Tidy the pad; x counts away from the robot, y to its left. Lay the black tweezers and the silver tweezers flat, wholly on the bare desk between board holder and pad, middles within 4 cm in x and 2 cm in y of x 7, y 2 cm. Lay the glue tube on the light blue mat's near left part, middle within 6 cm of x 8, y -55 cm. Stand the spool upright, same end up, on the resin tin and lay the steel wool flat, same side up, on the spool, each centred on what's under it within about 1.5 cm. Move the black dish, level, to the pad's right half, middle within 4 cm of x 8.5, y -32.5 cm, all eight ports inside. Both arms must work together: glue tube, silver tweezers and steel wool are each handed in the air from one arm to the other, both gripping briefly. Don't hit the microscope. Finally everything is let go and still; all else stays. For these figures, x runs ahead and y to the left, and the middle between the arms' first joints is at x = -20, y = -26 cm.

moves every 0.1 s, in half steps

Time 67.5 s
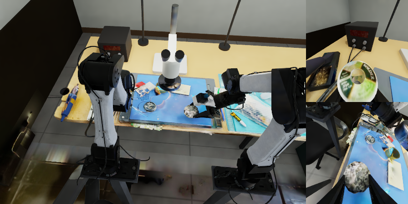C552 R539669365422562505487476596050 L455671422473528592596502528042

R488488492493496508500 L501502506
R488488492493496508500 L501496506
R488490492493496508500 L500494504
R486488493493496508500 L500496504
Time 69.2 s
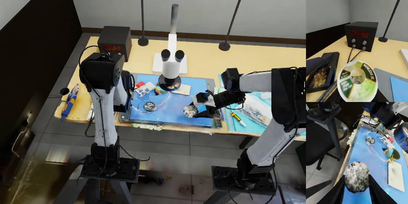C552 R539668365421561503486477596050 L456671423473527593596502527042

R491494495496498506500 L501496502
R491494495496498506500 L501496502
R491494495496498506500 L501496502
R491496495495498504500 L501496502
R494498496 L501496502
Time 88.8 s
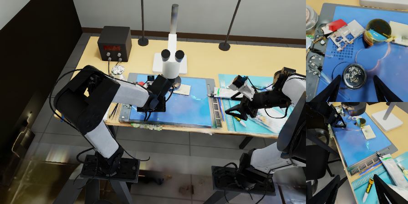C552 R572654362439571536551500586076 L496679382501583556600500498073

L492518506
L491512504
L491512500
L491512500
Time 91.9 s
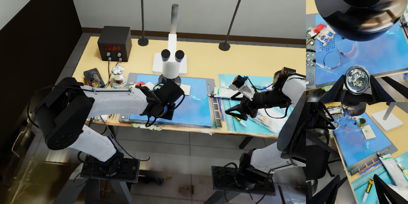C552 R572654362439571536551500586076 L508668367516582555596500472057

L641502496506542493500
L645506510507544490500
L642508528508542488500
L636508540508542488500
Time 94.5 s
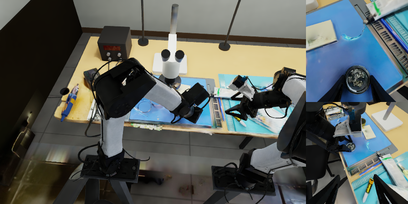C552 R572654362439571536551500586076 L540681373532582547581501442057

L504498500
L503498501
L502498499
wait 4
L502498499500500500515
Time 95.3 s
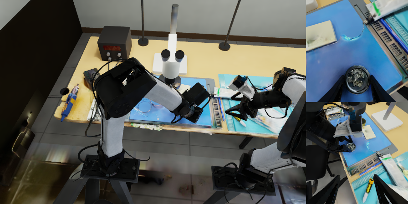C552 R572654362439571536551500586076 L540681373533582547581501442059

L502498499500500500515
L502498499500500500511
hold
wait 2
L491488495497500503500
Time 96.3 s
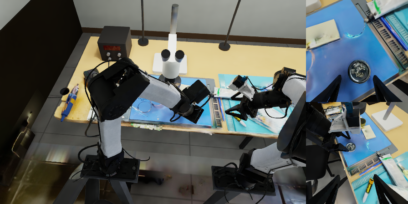C552 R572654362439571536551500586076 L538676370530584545581502442071

L489430476505500491500
L493460484
L491480491
L491492495
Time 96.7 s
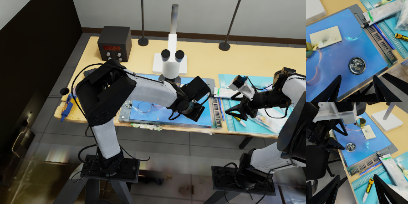C552 R572654362439571536551500586076 L537670368533583545581500441071

L494492496
L494490496
L495490498
L497490497
L497490497
L497490497
L497490497
L497490497
L495490498
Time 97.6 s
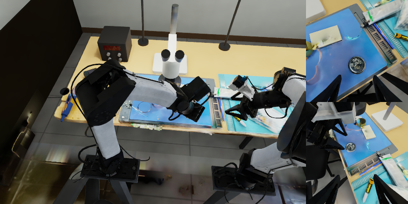C552 R572654362439571536551500586076 L537669368533583545581500441071

L494492501
L494500501
L493504499
L493506499
L493506499
L493506499
L493506499
L493506499
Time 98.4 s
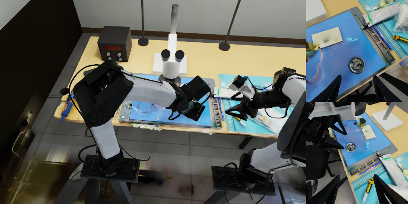C552 R572654362439571536551500586076 L537668368533582546581500442071

L493504499
L496502500
hold
hold
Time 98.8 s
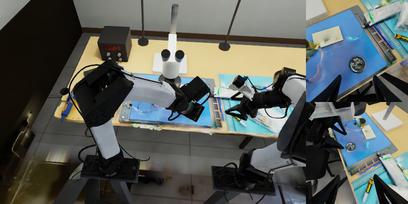C552 R572654362439571536551500586076 L537669368533582546581500442071

hold
hold
hold
hold
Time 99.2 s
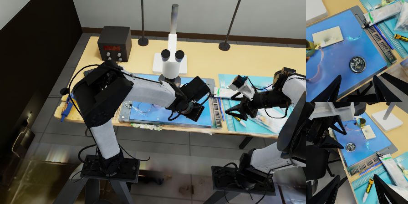C552 R572654362439571536551500586076 L537668368533582546581500442071

hold
hold
hold
hold
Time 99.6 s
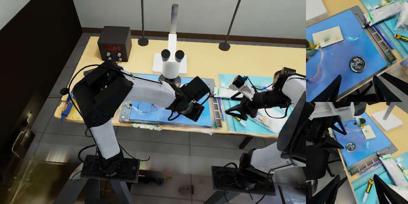C552 R572654362439571536551500586076 L537669368533582546581500442071

hold
hold
hold
hold
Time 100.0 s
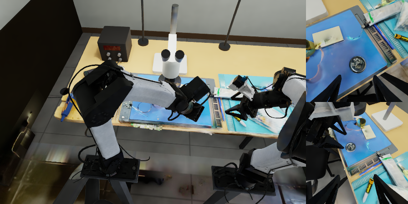C552 R572654362439571536551500586076 L537669368533582546581500442071

done
